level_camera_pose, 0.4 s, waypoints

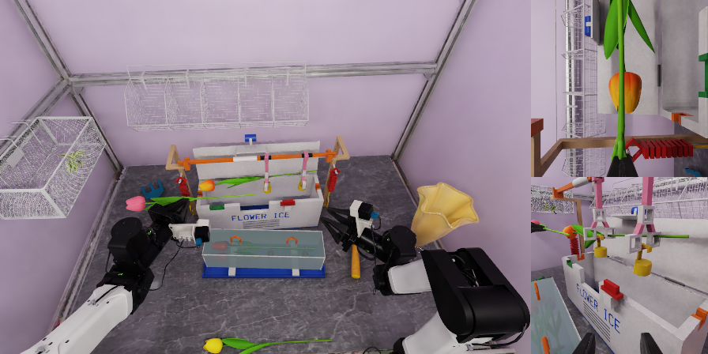R 166 622 415, -81 -9 58, 58 0 81, 35. L -216 571 425, 36 9 93, 0 100 -10, 2. Camera 809, -1 74 67, 100 1 0
R542656354419491558558500581035 L446643356536509593500600490002

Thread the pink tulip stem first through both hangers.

R542655354419491558558500581036 L448638358536500593500600500000
